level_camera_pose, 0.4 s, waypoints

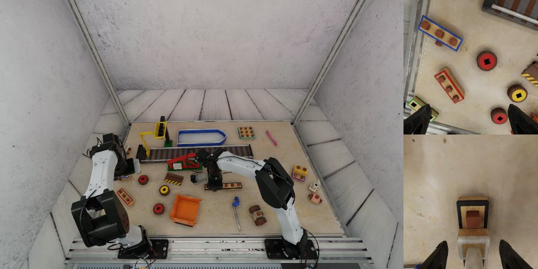R 54 844 398, 0 100 0, -5 0 100, 58. L -348 731 395, -6 99 16, 94 0 34, 92. Camera 880, -1 75 66, 100 1 0
R513711349500600500495500600058 L413683349494599516594500534092

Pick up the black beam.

R513711349500600500495500600015
